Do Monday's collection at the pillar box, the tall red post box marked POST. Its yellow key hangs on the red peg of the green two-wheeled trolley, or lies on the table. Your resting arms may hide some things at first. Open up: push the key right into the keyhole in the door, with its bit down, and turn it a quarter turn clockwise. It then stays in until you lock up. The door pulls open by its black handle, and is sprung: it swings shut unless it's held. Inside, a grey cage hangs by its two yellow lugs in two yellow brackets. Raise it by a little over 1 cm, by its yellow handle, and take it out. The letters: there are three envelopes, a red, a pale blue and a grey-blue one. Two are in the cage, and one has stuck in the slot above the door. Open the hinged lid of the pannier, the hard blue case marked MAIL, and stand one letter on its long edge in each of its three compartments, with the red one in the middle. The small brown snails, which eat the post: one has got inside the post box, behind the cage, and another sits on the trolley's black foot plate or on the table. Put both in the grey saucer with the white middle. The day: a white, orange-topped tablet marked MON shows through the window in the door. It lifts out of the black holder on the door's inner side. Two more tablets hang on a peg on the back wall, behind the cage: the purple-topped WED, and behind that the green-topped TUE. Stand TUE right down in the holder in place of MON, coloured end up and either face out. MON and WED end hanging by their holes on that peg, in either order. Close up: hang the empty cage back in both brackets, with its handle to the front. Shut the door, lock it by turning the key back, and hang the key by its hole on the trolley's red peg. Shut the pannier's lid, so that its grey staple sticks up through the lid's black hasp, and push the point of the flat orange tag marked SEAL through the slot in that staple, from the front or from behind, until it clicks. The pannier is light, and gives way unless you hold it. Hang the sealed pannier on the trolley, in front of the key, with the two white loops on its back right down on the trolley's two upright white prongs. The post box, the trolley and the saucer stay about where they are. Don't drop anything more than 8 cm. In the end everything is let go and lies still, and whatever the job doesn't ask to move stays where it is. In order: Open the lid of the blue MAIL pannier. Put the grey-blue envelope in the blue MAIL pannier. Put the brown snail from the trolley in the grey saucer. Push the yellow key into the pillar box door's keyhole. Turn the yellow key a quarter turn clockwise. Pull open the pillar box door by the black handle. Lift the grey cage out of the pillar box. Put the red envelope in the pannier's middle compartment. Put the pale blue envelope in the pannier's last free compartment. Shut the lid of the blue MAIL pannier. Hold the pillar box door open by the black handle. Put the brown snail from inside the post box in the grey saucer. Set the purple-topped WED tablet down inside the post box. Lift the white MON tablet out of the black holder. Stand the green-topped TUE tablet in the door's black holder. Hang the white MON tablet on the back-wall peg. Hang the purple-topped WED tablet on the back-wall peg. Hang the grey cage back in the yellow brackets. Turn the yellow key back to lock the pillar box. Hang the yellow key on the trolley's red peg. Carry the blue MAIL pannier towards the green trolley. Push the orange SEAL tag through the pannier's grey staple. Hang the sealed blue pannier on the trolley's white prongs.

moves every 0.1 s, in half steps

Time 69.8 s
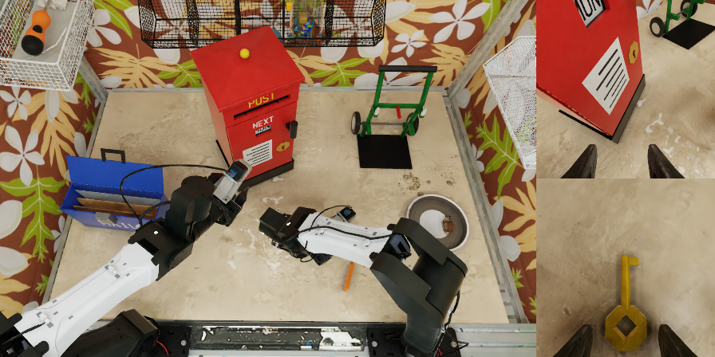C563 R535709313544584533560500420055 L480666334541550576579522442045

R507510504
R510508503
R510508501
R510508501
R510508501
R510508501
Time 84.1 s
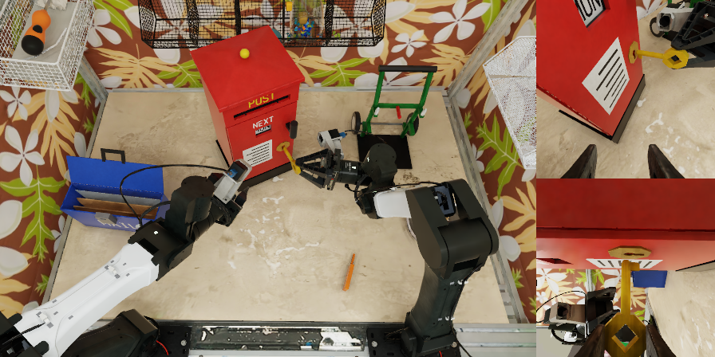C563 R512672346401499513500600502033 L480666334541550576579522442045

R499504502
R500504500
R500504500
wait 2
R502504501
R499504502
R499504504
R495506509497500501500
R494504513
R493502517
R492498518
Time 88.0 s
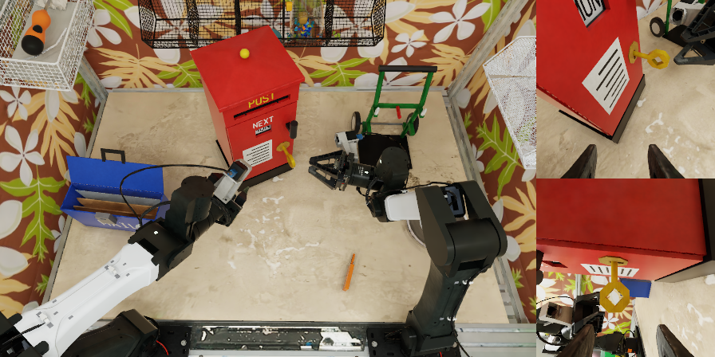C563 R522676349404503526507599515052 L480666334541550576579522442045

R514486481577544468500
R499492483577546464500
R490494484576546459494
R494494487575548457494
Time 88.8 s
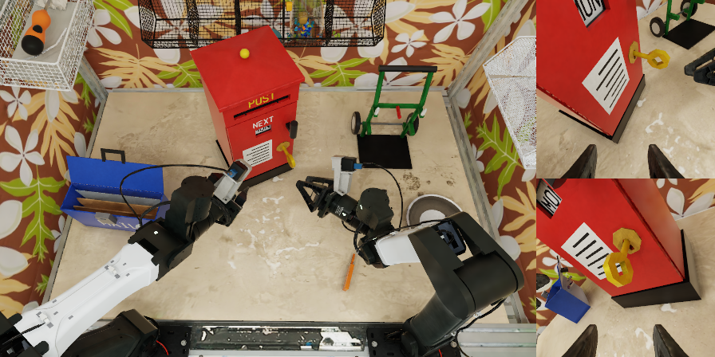C563 R516680340424511564557558558046 L480666334541550576579522442045

R512464502571552449500
R511460504569552449500
R512458508561550452500
R515456513554548456500
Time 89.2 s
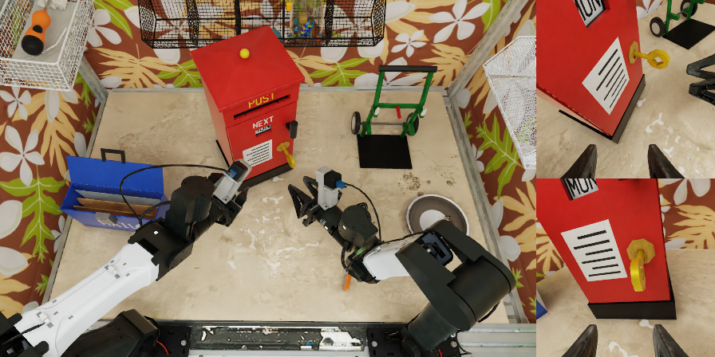C563 R513678339439508579579522558046 L480666334541550576579522442045

R516462516543544465500
R512466516534538471500
R512470516524528485500
R515480513515518492500
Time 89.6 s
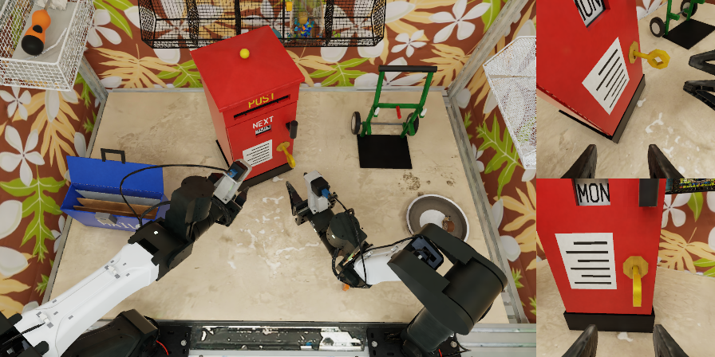C563 R513675340452504588588500548046 L480666334541550576579522442045

R516486509509512499500
R511486506506506502500
R507488504505504504500
R505488504505502506500
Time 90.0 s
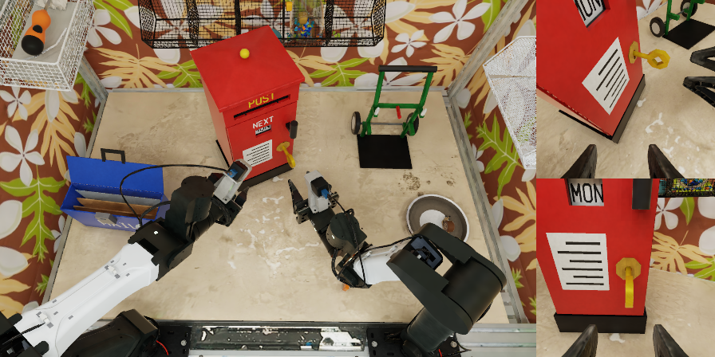C563 R514675341455503589589497545046 L480666334541550576579522442045

R503488503505502506500
R504488501503502505500
R504486501503502505500
R504486501503500505500
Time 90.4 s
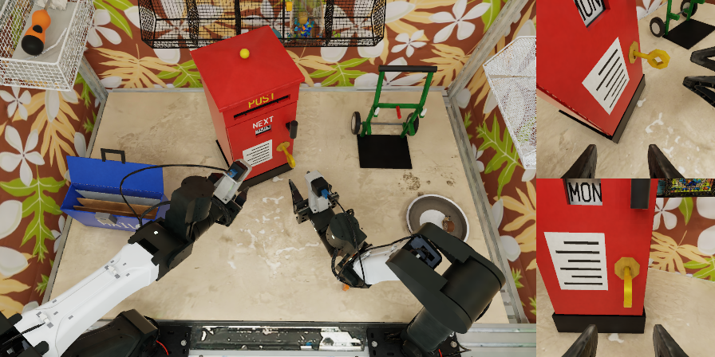C563 R514675341456503590590497544046 L480666334541550576579522442045

R502486501503500505500
R502486501503500505500
R502486501503500505500
R502486501503500505500
R502486501503500505500
R502486501503500505500
R502486501503500505500
R502488501503500505500
R502488501
R500488500
R500490500
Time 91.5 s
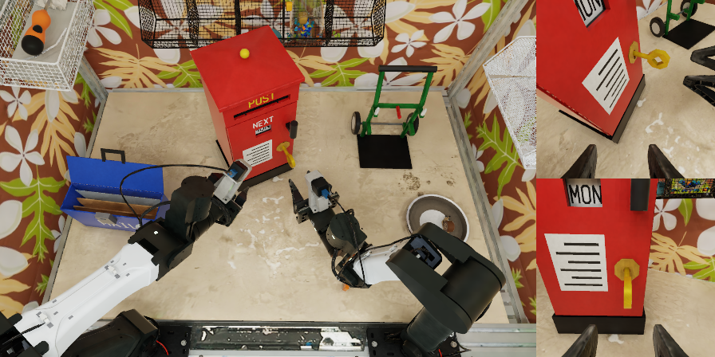C563 R514675341456502590590497544046 L480666334541550576579522442045

R500490500
R502490501
R502490501
R502492501
R500492500
R500494500
R495494517
R489492534
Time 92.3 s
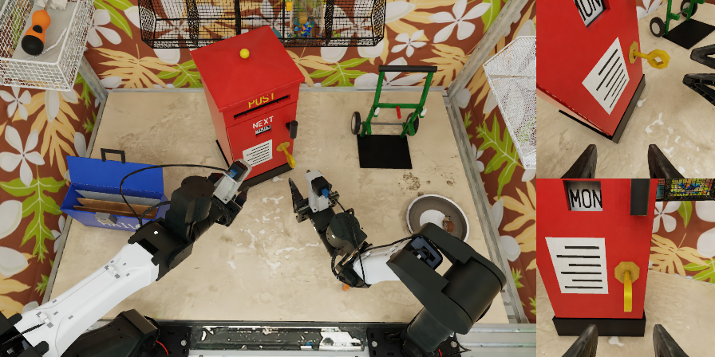C563 R514673342456500590590498544046 L480666334541550576579522442045

R488496530
R488514532
R488530525493498496500
R485532529493498496500
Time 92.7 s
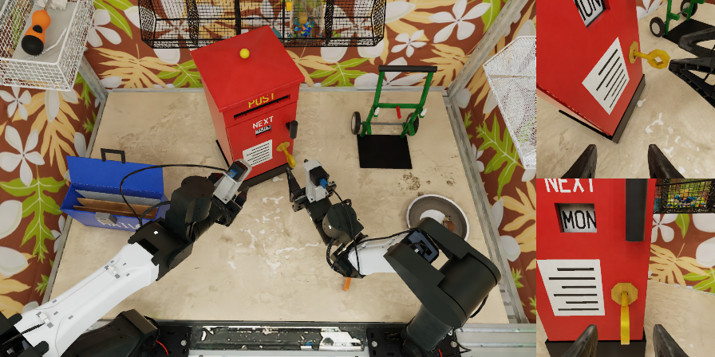C563 R512670347457496590590499543046 L480666334541550576579522442045

R489530522493498496500
R492530518491498495500
R493528517491498495500
R491528520491498495500
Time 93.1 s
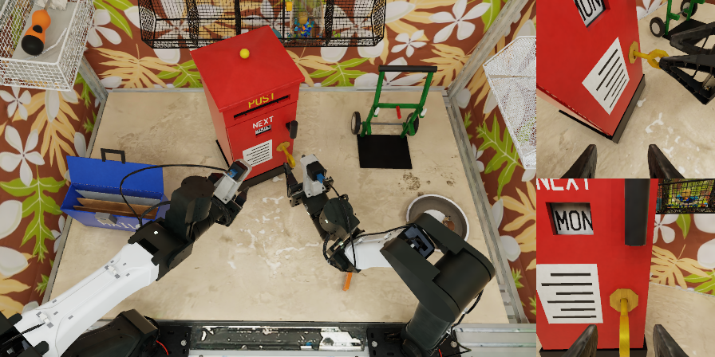C563 R511669349457496590590499543046 L480666334541550576579522442045

R490532520491496495500
R490534520491496495500
R491534516491496495500
R492532512491498495500
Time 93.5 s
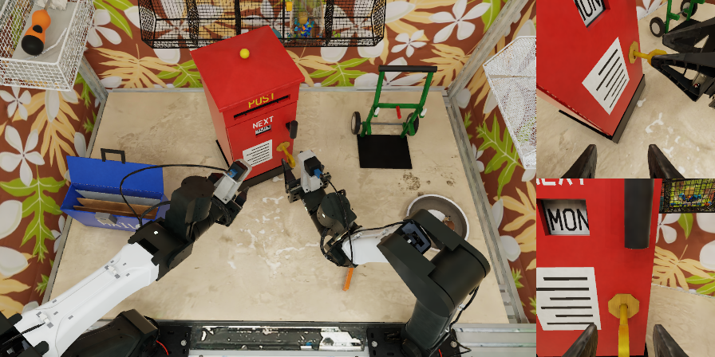C563 R510670352457497590590498543046 L480666334541550576579522442045

R496530507493498496500
R498530506493498496500
R499532504493498496500
R499528504492498498500
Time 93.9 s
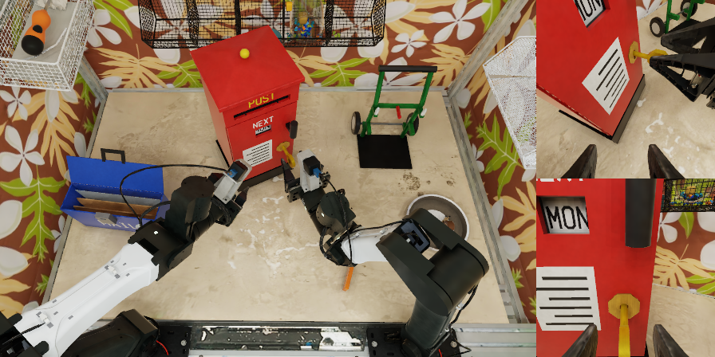C563 R510670352457497590590498543046 L480666334541550576579522442045

R499528504492498498500
R499528504492498498500
R499528504492498498500
R499528504492498498500
R499524504494498498500
R497514501
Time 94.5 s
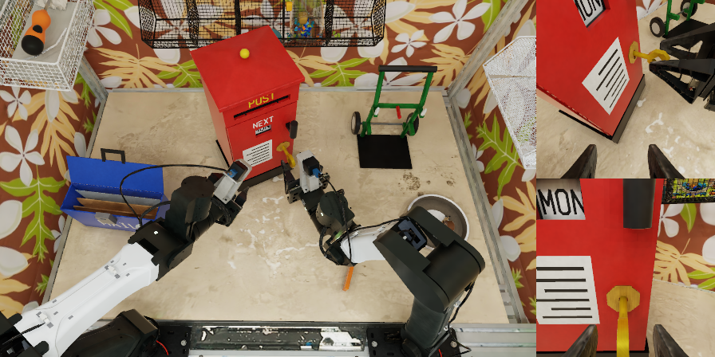C563 R510673353457500590590499543046 L480666334541550576579522442045

R498506499
hold
hold
R498500499498500499495
R498500499498500499495
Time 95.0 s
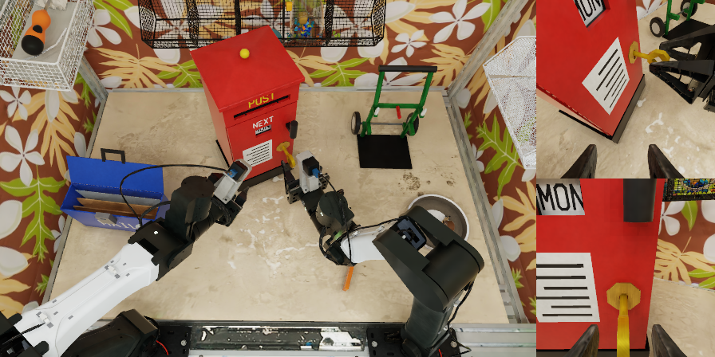C563 R510674353456500590590499544043 L480666334541550576579522442045

R498500499500500500492
R500496500500500500492
R500496500502500501492
R498496499502500501492
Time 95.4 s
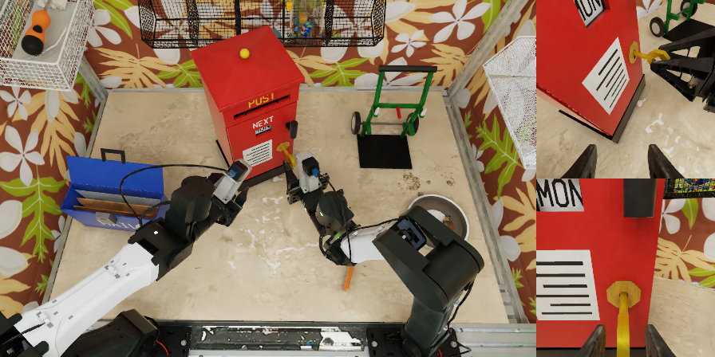C563 R510674353456501590590499544032 L480666334541550576579522442045

R498496499502500501492
R500496500502500501492
R500494500502500501492
R500496500502500501492
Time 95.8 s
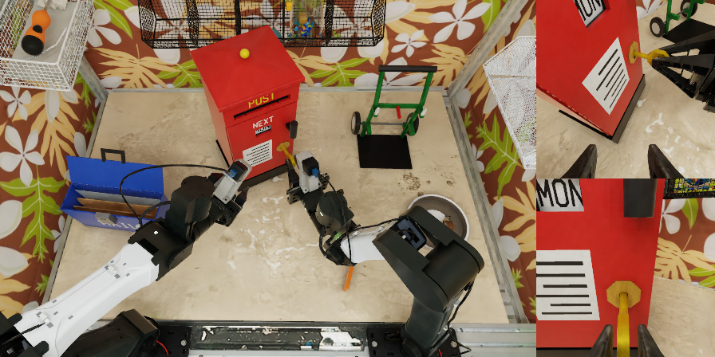C563 R510674353456501590590499544020 L480666334541550576579522442045

R498494499502500501492
R500496500502500501492
R500496500502500501494
R498496499502500501495
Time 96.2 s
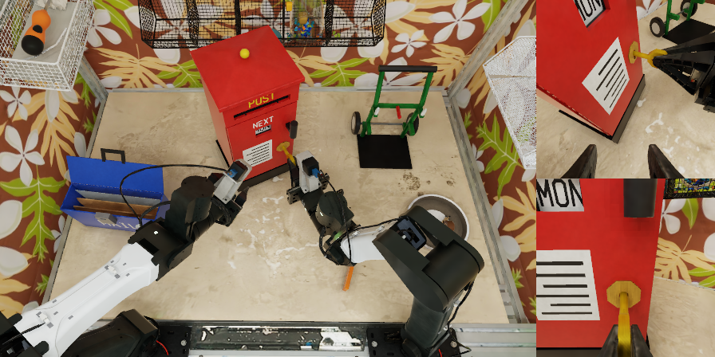C563 R509674353456501590590499544009 L480666334541550576579522442045

R498494499502500501495
R500496500502500501495
R500496500502500501495
R502496501502500501495
R502496501502502501506
